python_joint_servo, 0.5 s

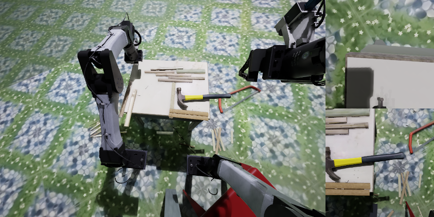R joints -12 78 98 -84 -6 -11, 277 -241 304, 45 1 -89, 1 -100 0, 92. L joints 3 148 131 -58 0 -1, 557 229 16, 26 2 -97, 7 -100 0, 0. Camera 60 -3 560, 34 7 -94, 9 -99 -4
right.servo_j([-0.212, 1.358, 1.704, -1.466, -0.100, -0.196])
right.gripper.move(0.092)
left.servo_j([0.047, 2.576, 2.280, -1.013, -0.007, -0.012])
left.gripper.move(0.000)

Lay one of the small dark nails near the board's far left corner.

left.servo_j([0.056, 2.590, 2.298, -1.017, -0.005, 0.000])
